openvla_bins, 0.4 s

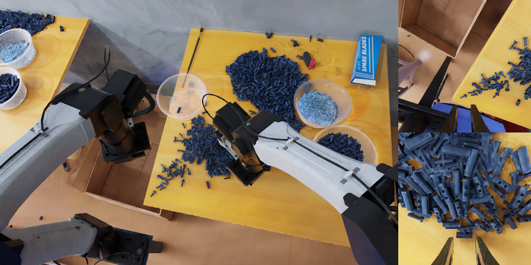R 130 99 709, 12 40 91, 75 -64 18, 28. L -148 53 670, 11 40 91, 96 -29 2, 17. Camera 720, -11 -38 -92

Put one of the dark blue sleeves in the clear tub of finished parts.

129 130 131 128 128 128 77 128 128 128 128 128 128 48
